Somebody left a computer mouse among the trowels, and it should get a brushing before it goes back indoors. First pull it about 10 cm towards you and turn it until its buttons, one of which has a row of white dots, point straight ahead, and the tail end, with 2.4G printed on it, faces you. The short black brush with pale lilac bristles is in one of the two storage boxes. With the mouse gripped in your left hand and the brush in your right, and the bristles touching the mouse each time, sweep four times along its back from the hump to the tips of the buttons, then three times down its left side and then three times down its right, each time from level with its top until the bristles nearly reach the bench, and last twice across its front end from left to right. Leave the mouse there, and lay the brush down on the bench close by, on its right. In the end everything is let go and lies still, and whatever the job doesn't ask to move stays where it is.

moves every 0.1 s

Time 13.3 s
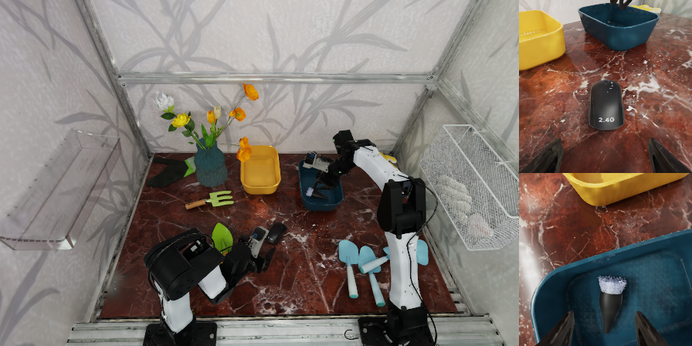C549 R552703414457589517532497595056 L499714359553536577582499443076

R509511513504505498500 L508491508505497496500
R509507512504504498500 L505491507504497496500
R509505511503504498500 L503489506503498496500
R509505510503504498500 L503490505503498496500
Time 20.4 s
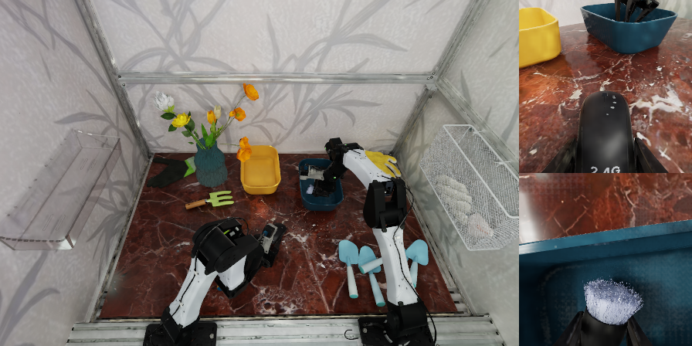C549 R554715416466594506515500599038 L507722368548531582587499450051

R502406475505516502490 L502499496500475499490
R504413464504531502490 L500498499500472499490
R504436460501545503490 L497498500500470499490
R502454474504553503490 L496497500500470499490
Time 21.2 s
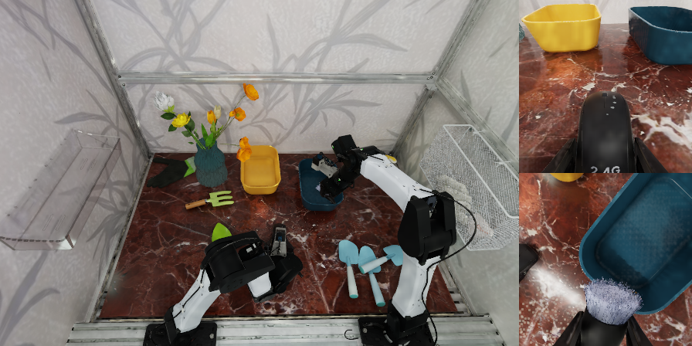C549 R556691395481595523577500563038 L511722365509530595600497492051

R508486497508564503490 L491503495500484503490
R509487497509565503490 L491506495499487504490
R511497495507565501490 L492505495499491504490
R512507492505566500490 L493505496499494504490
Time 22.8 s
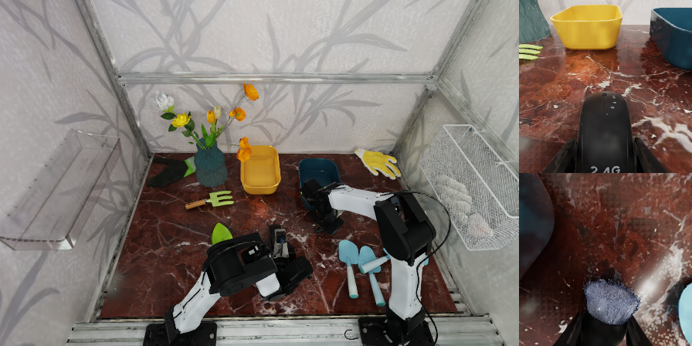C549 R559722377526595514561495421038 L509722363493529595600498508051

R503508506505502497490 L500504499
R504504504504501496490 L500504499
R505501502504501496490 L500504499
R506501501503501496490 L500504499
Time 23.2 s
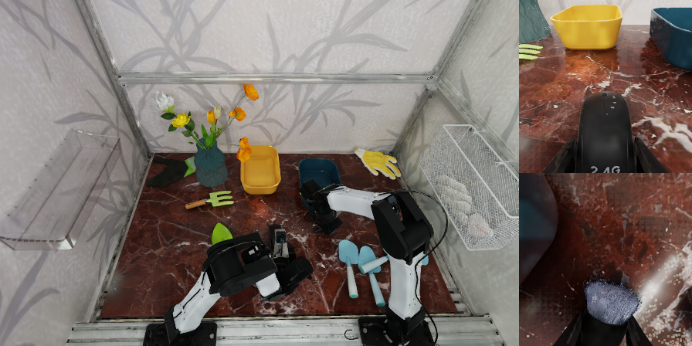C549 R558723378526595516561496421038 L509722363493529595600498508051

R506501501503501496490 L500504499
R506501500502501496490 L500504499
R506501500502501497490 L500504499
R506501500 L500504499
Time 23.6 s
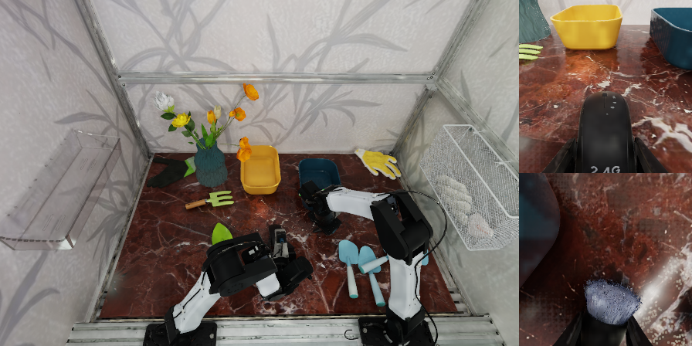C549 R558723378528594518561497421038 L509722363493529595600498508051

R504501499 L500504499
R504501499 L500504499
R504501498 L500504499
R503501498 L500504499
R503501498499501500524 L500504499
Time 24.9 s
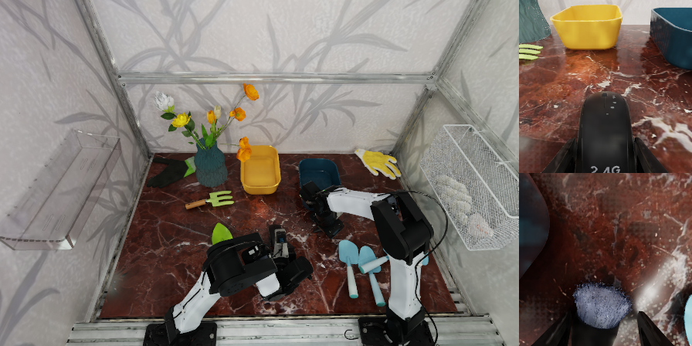C549 R560722377530594517560495420060 L509722363493529595600498508051

R496444505503486505500 L500504499
R495450504497466508500 L500504499
R495464502491447509500 L500504499
R494487498483433508500 L500504499
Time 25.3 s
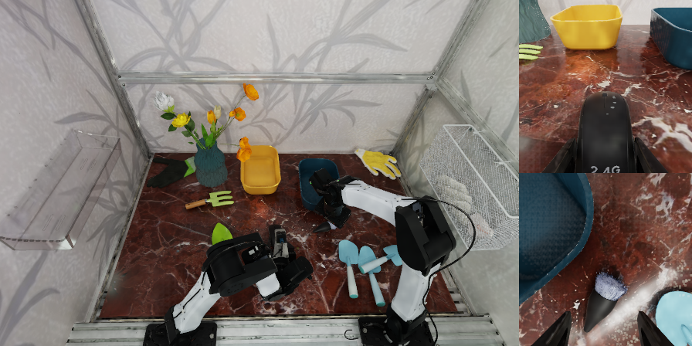C549 R561709379518596521580498440060 L509722363493529595600498508051

R492504494478424506500 L500504499
R488508492476419504500 L500504499
R485505494476417503500 L500504499
R486501496477417501500 L500504499
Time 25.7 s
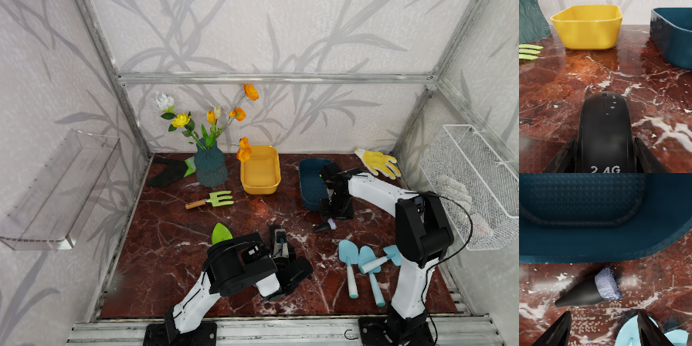C549 R562711379507600506599492508060 L509722363493529595600498508051

R489498493478417498500 L500504499
R493498490479418494500 L500504499
R496499487479419491500 L500504499
R498500488482419486500 L500504499
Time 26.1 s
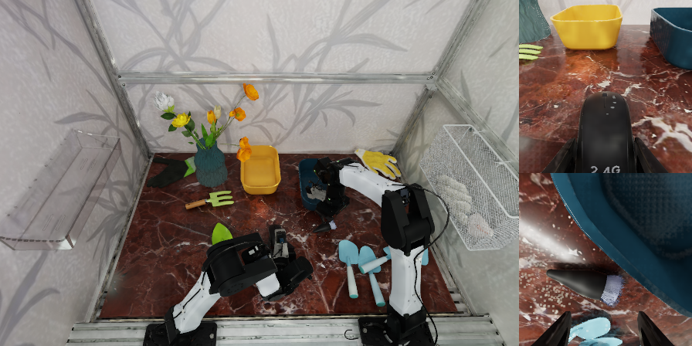C549 R561711380514599495567494574060 L509722363493529595600498508051

R498500489485419483500 L500504499
R499494493491420481500 L500504499
R500487499497422480500 L500504499
R503496500497435483500 L500504499
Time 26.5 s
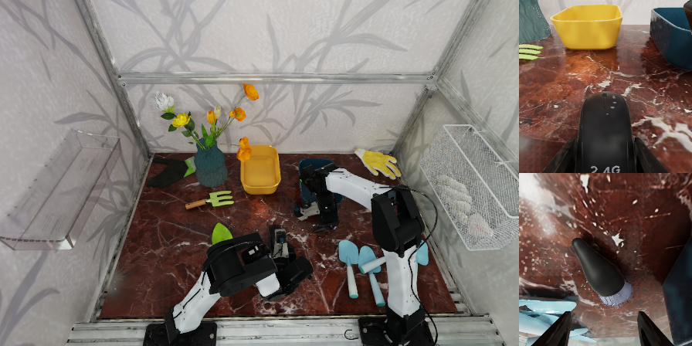C549 R560712377534594504497497600060 L509722363493529595600498508051

R502499502498446486500 L500504499
R499497507500465492500 L500504499
R497496507501479496500 L500504499
R495492506502488499500 L500504499
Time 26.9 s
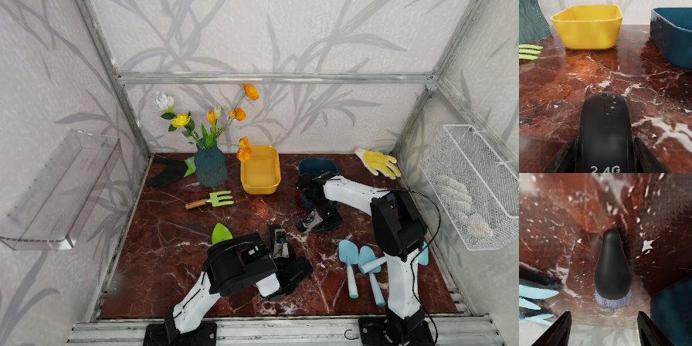C549 R562714378540591514465501594060 L509722363493529595600498508051

R494492503502492501500 L500504499
R495492500501494501500 L500504499
R495492498500495501500 L500504499
R495493498500496501500 L500504499
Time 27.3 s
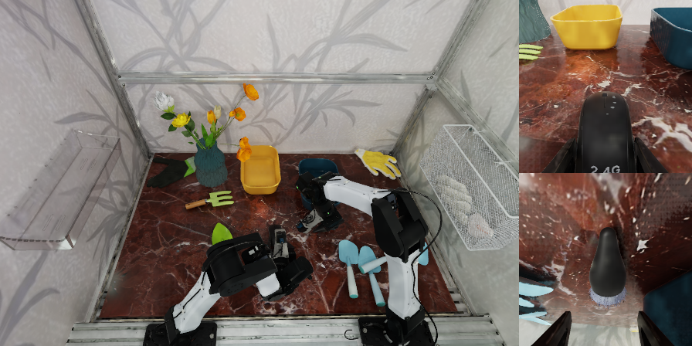C549 R561713379539590517460500592060 L509722363493529595600498508051

R497495499 L500504499
R499498498 L500504499
L500504499
L500504499
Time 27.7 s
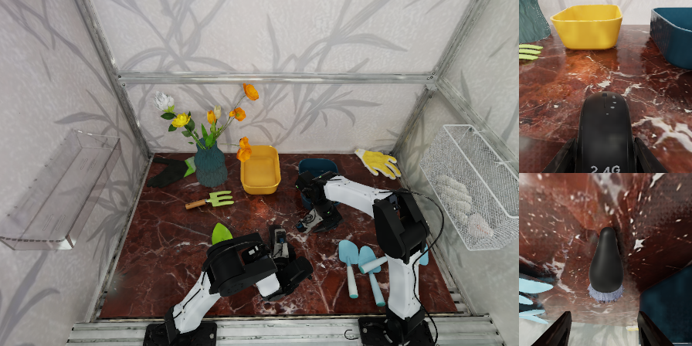C549 R560712379538591518458499591060 L509722363493529595600498508051

L500504499
R498504499 L500504499
R496508499 L500504499
R495516499 L500504499
R495524499 L500504499
R496528500 L500504499
R496530501 L500504499
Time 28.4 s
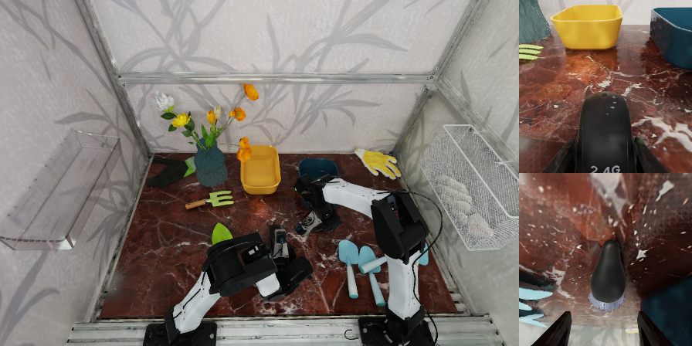C549 R560715378538591519457499590060 L509722363493529595600498508051

R497530502 L500504499
R497528501 L500504499
R498524501 L500504499
R498521501 L500504499
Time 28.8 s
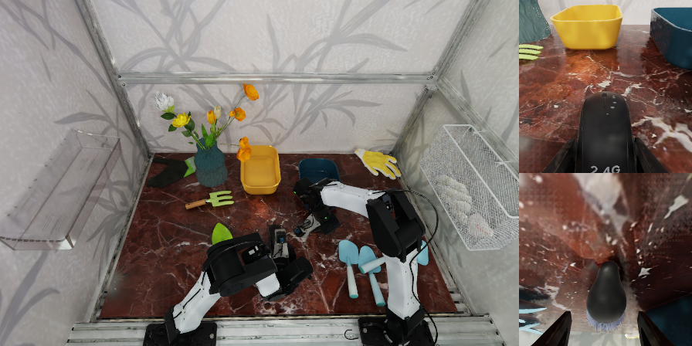C549 R559719378538591519457499590060 L509722363493529595600498508051

R498518501 L500504499
R498517500 L500504499
R499516499 L500504499
R499515499 L500504499
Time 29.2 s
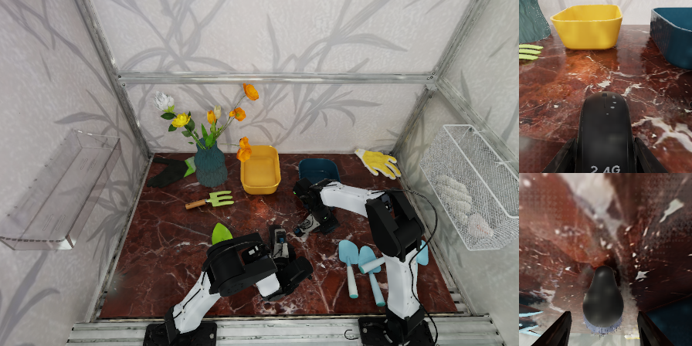C549 R559719379537591520457498590060 L509722363493529595600498508051

R499515498 L500504499
R499515498 L500504499
R499513498 L500504499
R500508499 L500504499
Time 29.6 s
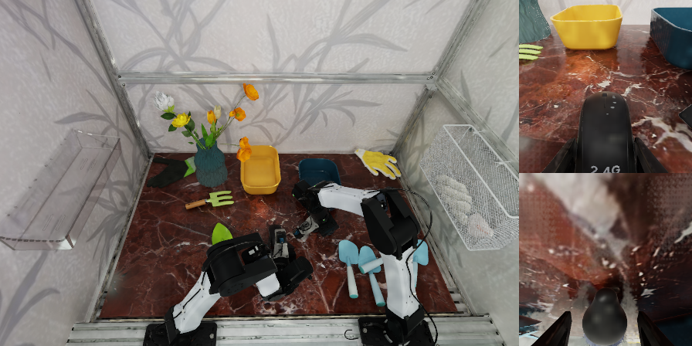C549 R559723378539590518458500591060 L509722363493529595600498508051

R499503500 L500504499
L500504499
L500504499
L500504499
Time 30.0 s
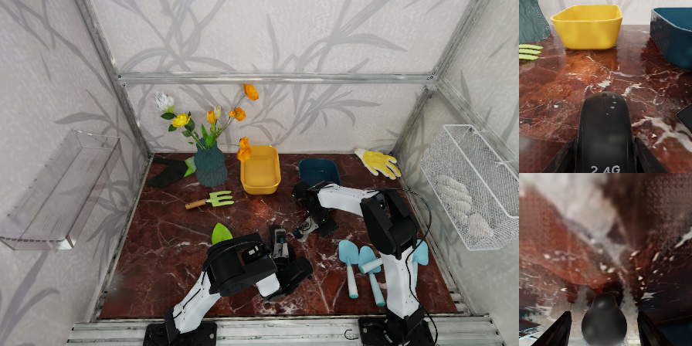C549 R559723378539591518459500591060 L509722363493529595600498508051

R500500500500500500460 L500503499
R500500500500500500460 L500503499
R500500500500500500460 L500503499
R500500500500500500466 L500503499
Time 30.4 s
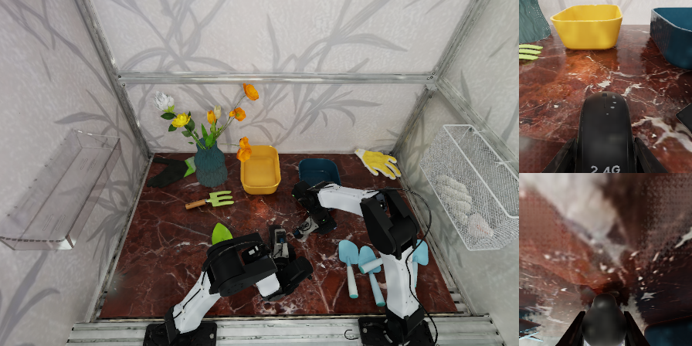C549 R559723378539591518459500591035 L509722363493529595600498508051

R500500500500500500466 L500503499
R500500500500500500466 L500503499
R498483501502500501490 L500503499
R495466503504500502490 L500503499
R484457500496502508490 L500503499
R473449499488504515490 L500503499
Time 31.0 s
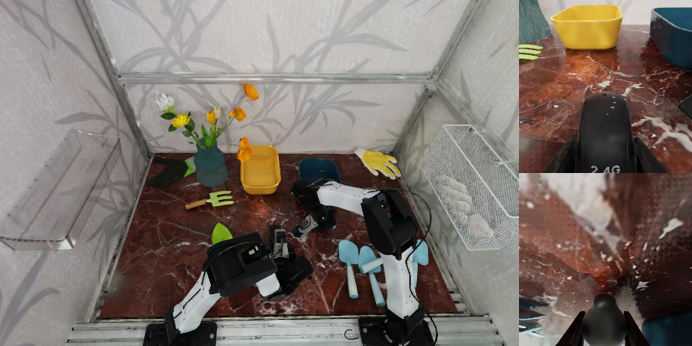C549 R556718379536592516459500591035 L509722363493529595600498508051

R461448497479510526490 L500503499
R458458487469513534490 L500503499
R461476477460517538490 L500503499
R463484470456519541490 L500503499
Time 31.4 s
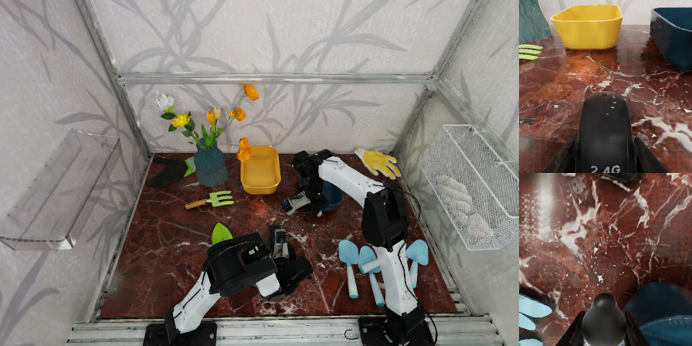C549 R543706383503600493469507595035 L509722363493529595600498508051

R460483469458522544490 L500503499
R454478472460524546490 L500503499
R449467478466527549490 L500503499
R445458487471530551490 L500503499
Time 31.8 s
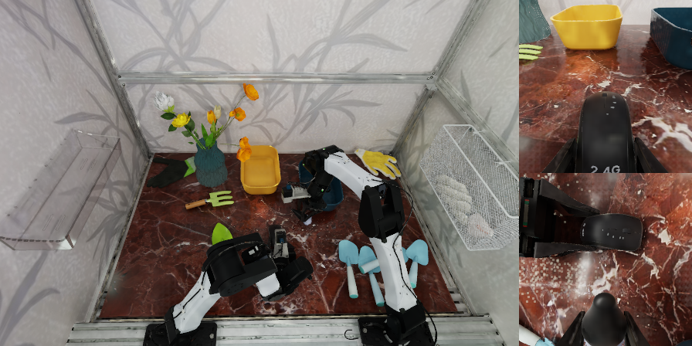C549 R533705377460584462484534593035 L509722363493529595600498508051

R443461491474533550490 L500503499
R442461498478535549490 L500503499
R444460507485533545490 L500503499
R448460516491530542490 L500503499
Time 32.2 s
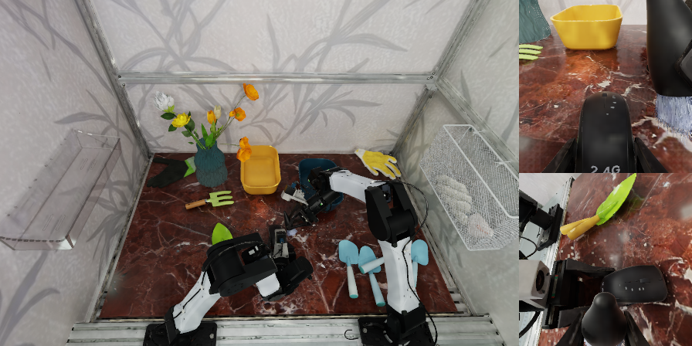C549 R521706370422552465502558582035 L509722363493529595600498508051

R458471521496520532490 L500503499
R467483520498512524490 L500503499
R478482517501506517490 L500503499
R486477516505503513490 L500503499
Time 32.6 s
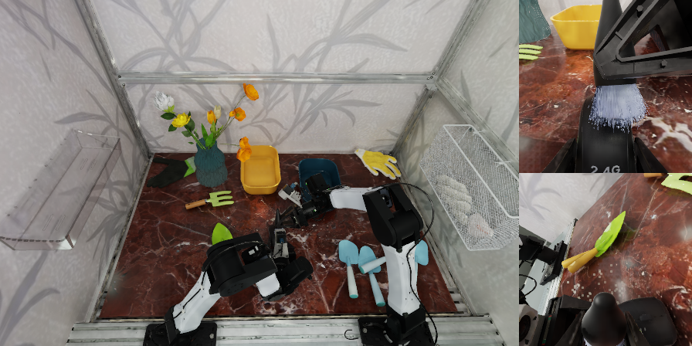C549 R513707372411537475505564577035 L509722363493529595600498508051

R492479511505501510490 L500503499
R495483505504499508490 L500503499
R496484503504499507490 L500503499
R497485502504498506490 L500503499
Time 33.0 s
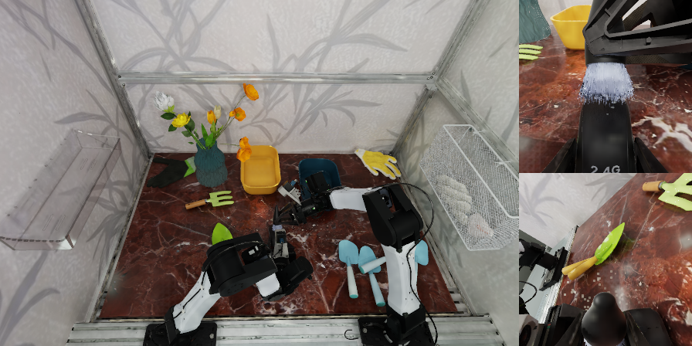C549 R512705374409533477503563578035 L509722363493529595600498508051

R498487501503498505490 L500503499
R499490500503499503490 L500503499
R499492501503499502490 L500503499
R500493501 L500503499
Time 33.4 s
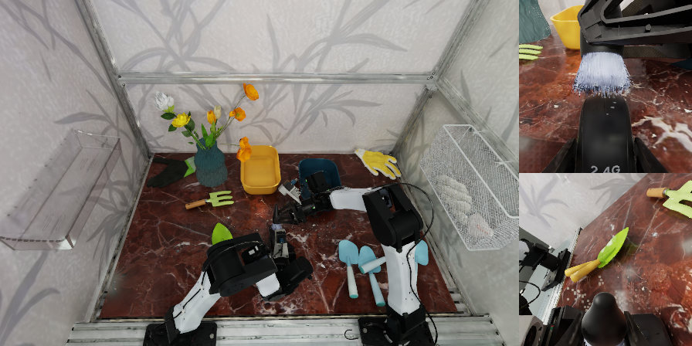C549 R511704374408531476500562578035 L509722363493529595600498508051

R500494501 L500503499
R500495501 L500503499
R500495501 L500503499
R500497501 L500503499
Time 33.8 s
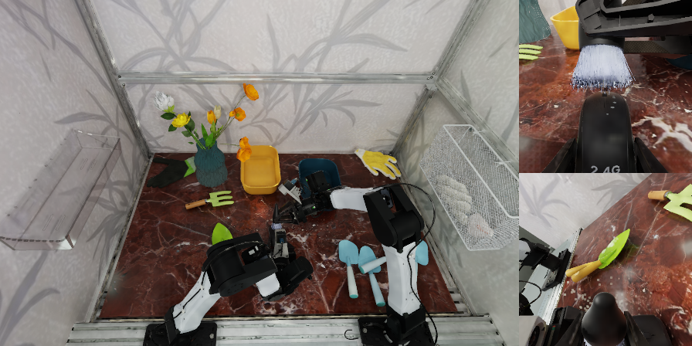C549 R511703374408530476500561579035 L509722363493529595600498508051

L500503499
L500503499
L500503499
R501512493496501495490 L500503499
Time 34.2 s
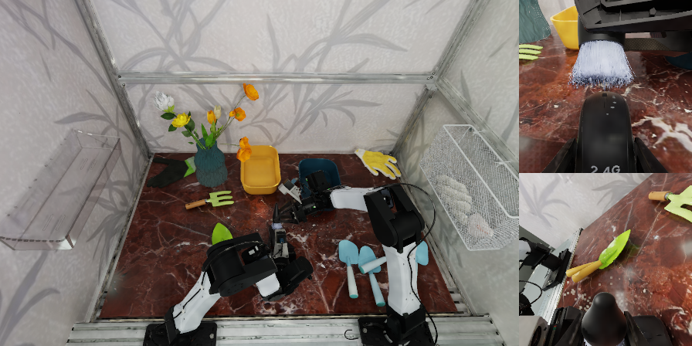C549 R511703374408531476500561579035 L509722363493529595600498508051

R502524484492502490490 L500503499
R504535486495504484490 L500503499
R507544491498506480490 L500503499
R507537502503507483490 L500503499
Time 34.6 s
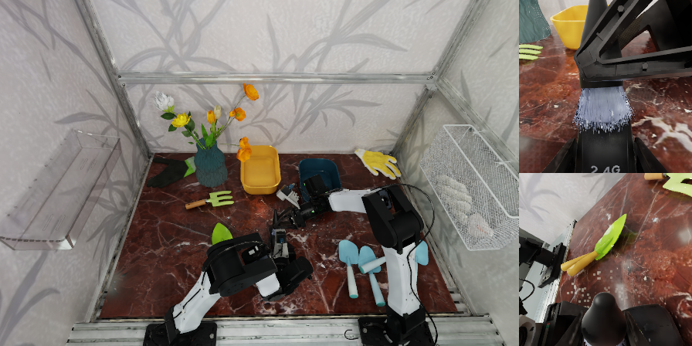C549 R511708371411539476507563577035 L509722363493529595600498508051

R507529509507507487490 L500503499
R506524514510507488490 L500503499
R505526518512508487490 L500503499
R505532522514510484490 L500503499
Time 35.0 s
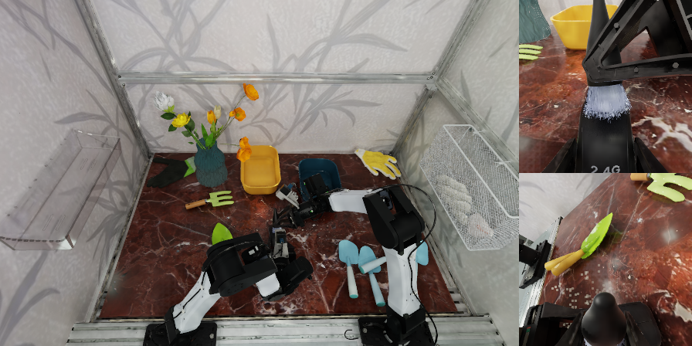C549 R511710375413546484513555583035 L509722363493529595600498508051

R505536524516511483490 L500503499
R505537523516511482490 L500503499
R506536522515511482490 L500503499
R506531520514511484490 L500503499
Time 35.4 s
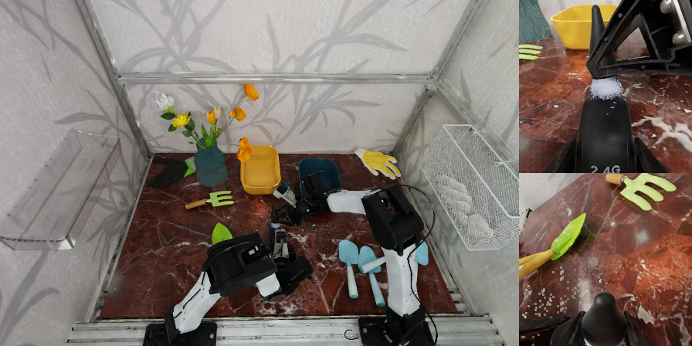C549 R511714381417556499525537589035 L509722363493529595600498508051

R505527519512510487490 L500503499
R499516517511507492490 L500503499
R493506515510504496490 L500503499
R497485501497496509490 L500503499
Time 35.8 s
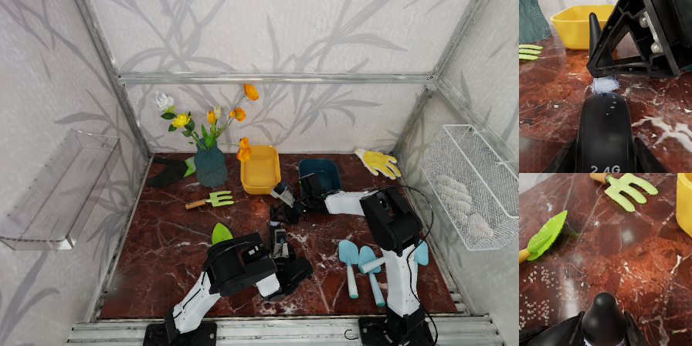C549 R509715384420560508530528591035 L509722363493529595600498508051

R502464490484488522490 L500503499
R506461473472484526490 L500503499
R511467460465484525490 L500503499
R509491451465487515490 L500503499
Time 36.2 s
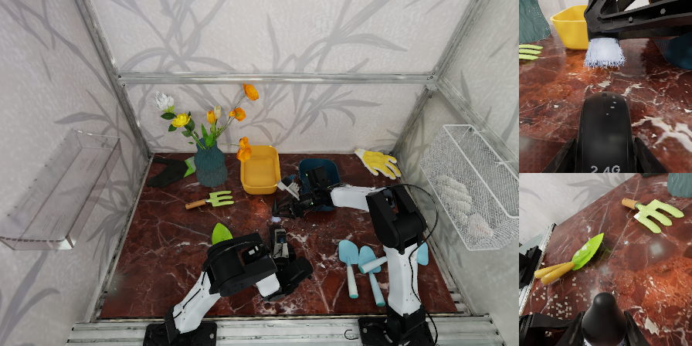C549 R511703380409540488510549587035 L509722363493529595600498508051

R506508449467490507490 L500503499
R505531464480498494490 L500503499
R504546480492503484490 L500503499
R503541496500506484490 L500503499
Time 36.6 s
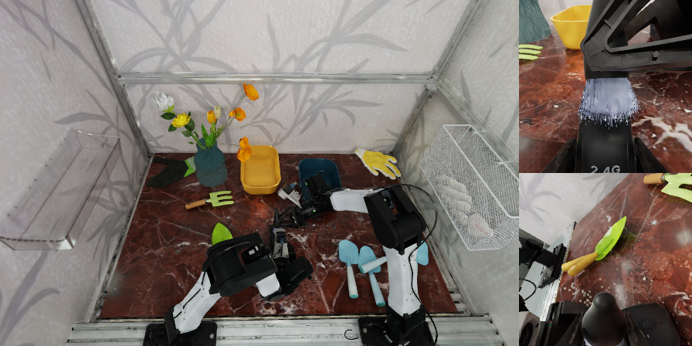C549 R512707371411539477507562578035 L509722363493529595600498508051

R504533508505507486490 L500503499
R505529514508507488490 L500503499
R504527518511507488490 L500503500
R504531523514509485490 L500503499
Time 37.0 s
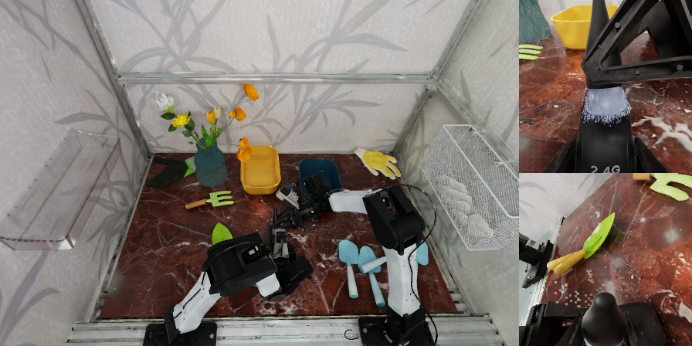C549 R511710374412545483512556582035 L509722363493529595600498508051

R505535526517511482490 L500503499
R506538528517513480490 L500503499
R507538527516513480490 L500503499
R507533523514512483490 L500503499
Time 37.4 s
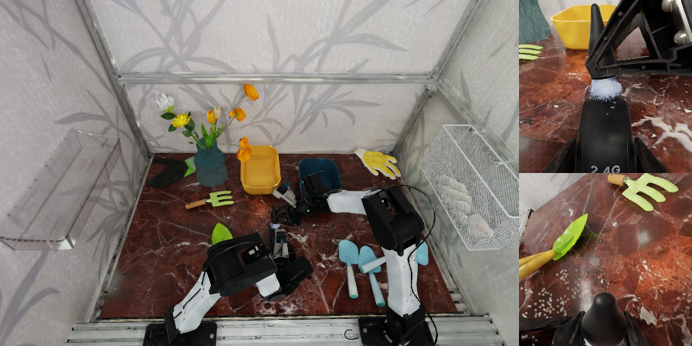C549 R510713381417556499524537590035 L509722363493529595600498508051

R506527521512511486490 L500503499
R499517517511507491490 L500503499
R493507515511504496490 L500503500
R496485502497496510490 L500503500
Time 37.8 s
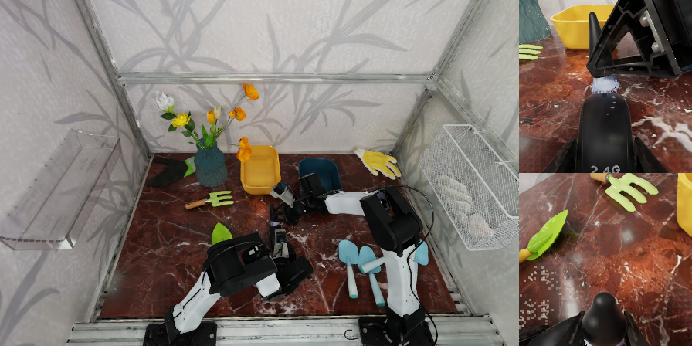C549 R509715384421560507529528591035 L509722363493529595600498508051

R502465491483488522490 L500503499
R506461474472485526490 L500504499
R511468461465484525490 L500504499
R509494449464487515490 L500503499
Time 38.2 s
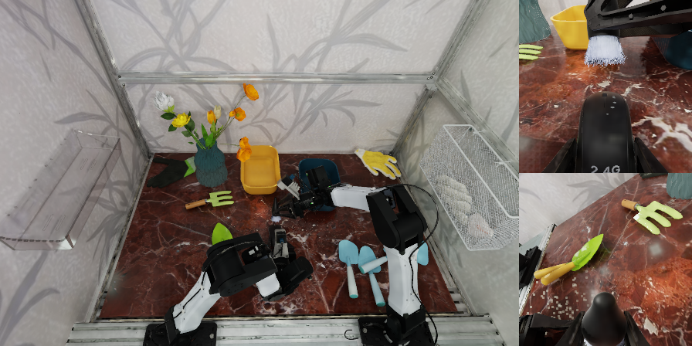C549 R511703381409540488510548587035 L509722363493529595600498508051

R506510448467490506490 L500503499
R505532464480497493490 L500503499
R504546481492503483490 L500503499
R504542496500506484490 L500503499
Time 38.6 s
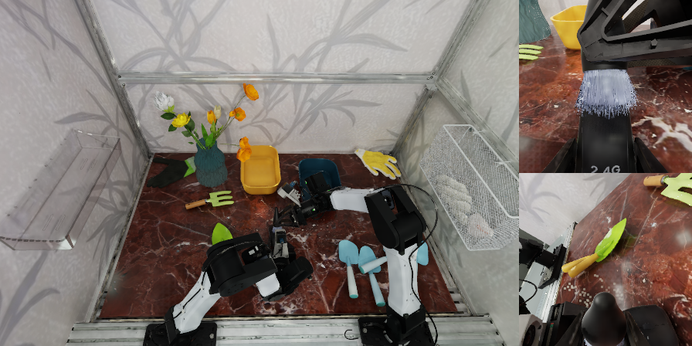C549 R512706372411539477507562578035 L509722363493529595600498508051

R505537506505507486490 L500503500
R505531513508507488490 L500503499
R504527518511507489490 L500503499
R504531523514509486490 L500503499
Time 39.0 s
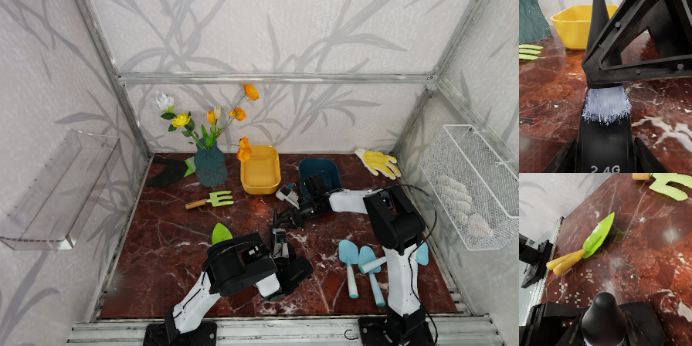C549 R511710374412545483512555582035 L509722363493529595600498508051

R505535526517511483490 L500503499
R505537527517512481490 L500503499
R506538525516513480490 L500503499
R506533522514512483490 L500503499
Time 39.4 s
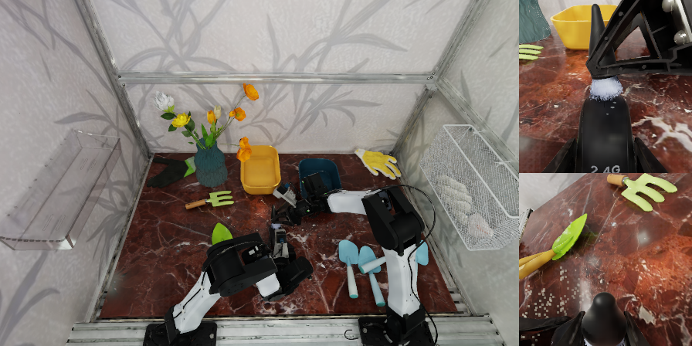C549 R510713381417556499524537590035 L509722363493529595600498508051

R505527520512510486490 L500503499
R499517517511507491490 L500503499
R493507515510504496490 L500503499
R497485502497496510490 L500503499
